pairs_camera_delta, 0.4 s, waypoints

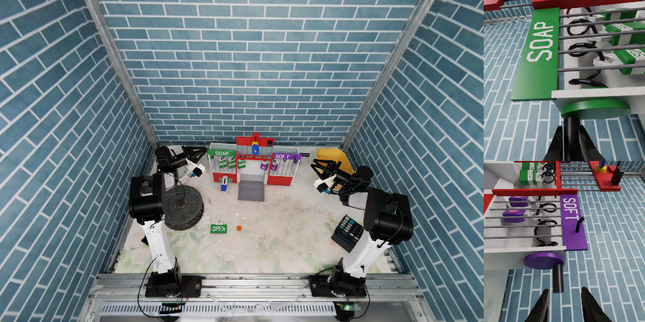R 320 12 881, -81 -48 34, 4 -62 -78, 32. L -177 -49 939, 86 -41 31, -1 60 80, 16. Camera 893, 1 -64 -77

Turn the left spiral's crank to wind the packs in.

R: position x=+9 y=-26 z=+34 rotation rx=+0.2 ry=+1.2 rz=-2.0 | L: position x=+2 y=+3 z=-1 rotation rx=-0.3 ry=+1.0 rz=+1.2 grip=-4
